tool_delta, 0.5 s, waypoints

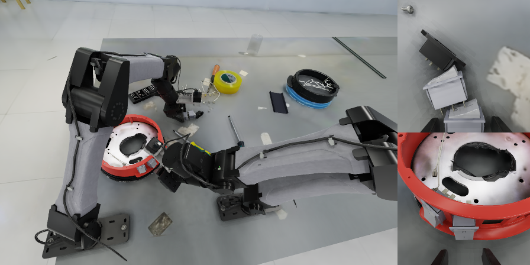R -71 494 211, -66 66 36, 49 0 87, 35. L -17 537 465, 45 89 -5, -8 -1 -100, 50. Camera 555, 8 81 58, 100 -9 0

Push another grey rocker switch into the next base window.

R502496503487500512468 L500500500500500500501
